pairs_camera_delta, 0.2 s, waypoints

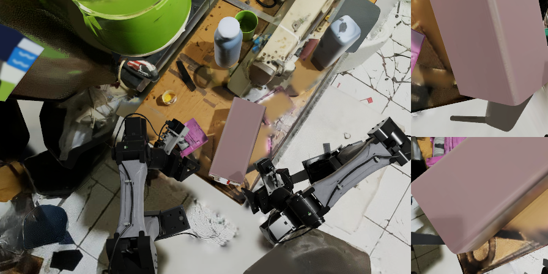R 147 126 1127, -47 -34 81, 82 -50 27, 92. L -55 67 1148, 72 9 69, 62 37 -69, 92. Camera 1301, 0 -19 -98

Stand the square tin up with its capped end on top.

R: position x=-25 y=+45 z=+23 rotation rx=+8.6 ry=-9.5 rz=+3.7 | L: position x=+37 y=+11 z=+7 rotation rx=-2.4 ry=+9.0 rz=+4.2
